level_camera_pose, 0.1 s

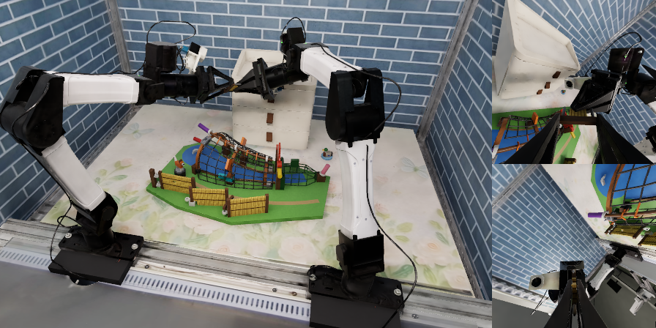R -21 413 871, -93 35 9, 18 68 -71, 6. L -57 402 859, 87 21 44, 45 -70 -55, 52. Camera 704, 0 62 79, 100 0 0
R495603468407535509518568429006 L486600465587521544545430445052

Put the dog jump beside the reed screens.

R495603468407535509518568429021 L486600465587521544545430445012
